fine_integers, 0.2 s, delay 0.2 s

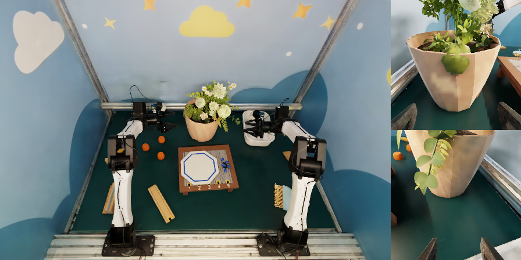R 539 -233 122, 36 84 -42, 93 -34 10, 52. L 572 162 141, 16 -98 -9, -99 -16 1, 92. Camera -125 58 890, 64 -1 -77, 0 -100 2
53856,-23267,12202,-18150,-13569,-12564,5161,57235,16199,14118,14031,-11768,12681,9220

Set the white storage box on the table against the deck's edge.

50406,-28845,11702,-20308,-16849,-9565,4040,57228,16199,14123,14031,-11770,12683,9220
